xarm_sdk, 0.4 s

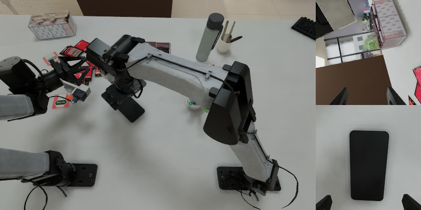R 263 123 88, 10 18 -98, 75 -66 -4, 93. L 356 268 153, 71 -69 -12, 2 19 -98, 52. Camera -3 2 571, 44 0 -90, 2 -100 1
right.set_servo_cartesian([263.0, 123.5, 87.9, -177.6, -11.6, 47.8])
right.set_gripper_position(835)
left.set_servo_cartesian([356.2, 268.3, 152.9, -97.0, 8.7, -135.4])
left.set_gripper_position(469)

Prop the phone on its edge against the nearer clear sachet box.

right.set_servo_cartesian([264.1, 124.3, 51.9, -180.0, -10.5, 46.5])
right.set_gripper_position(850)
left.set_servo_cartesian([358.1, 271.8, 154.9, -96.8, 8.1, -134.7])
left.set_gripper_position(470)
